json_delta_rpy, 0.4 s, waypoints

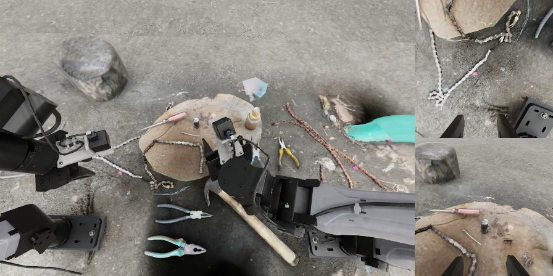R 222 -21 386, 82 43 -37, 47 -88 1, 44. L 143 266 390, 12 -20 -97, -93 -37 -4, 36. Camera 37 -12 808, 40 1 -92, 3 -100 0

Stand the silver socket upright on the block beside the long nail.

{"right": {"position": {"x": -0.3, "y": -0.8, "z": 5.1}, "rotation": {"roll": 0.8, "pitch": -0.1, "yaw": -0.2}, "grip": 0.47}, "left": {"position": {"x": 0.0, "y": -0.1, "z": 0.2}, "rotation": {"roll": -0.1, "pitch": -0.1, "yaw": 0.0}}}
